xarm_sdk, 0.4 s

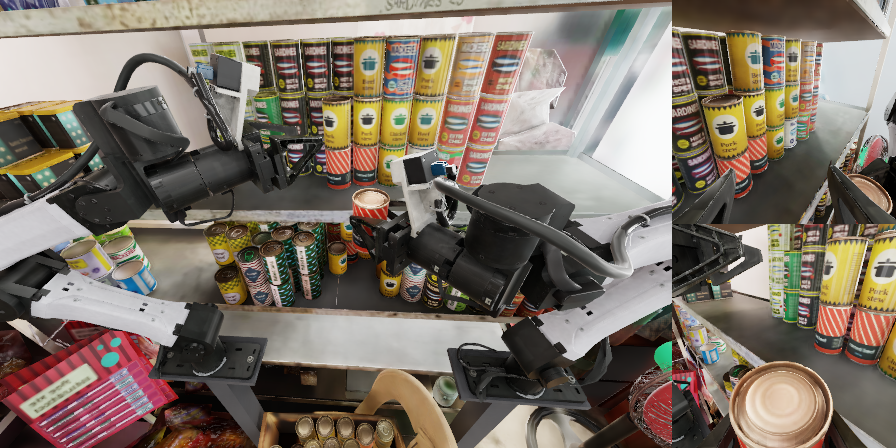R 78 -14 346, 72 70 -2, 70 -72 1, 53. L 122 88 446, 64 -76 9, -77 -64 -1, 65. Camera -245 5 570, 79 8 -60, 8 -100 -4
right.set_servo_cartesian([77.9, -13.9, 346.3, 153.9, -88.7, 70.4])
right.set_gripper_position(493)
left.set_servo_cartesian([121.8, 87.7, 446.2, -3.6, -84.8, 133.6])
left.set_gripper_position(600)

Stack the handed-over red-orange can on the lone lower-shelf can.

right.set_servo_cartesian([75.4, -15.1, 269.9, 146.7, -88.1, 76.6])
right.set_gripper_position(375)
left.set_servo_cartesian([148.6, 89.6, 440.9, -180.8, -88.9, -47.1])
left.set_gripper_position(610)
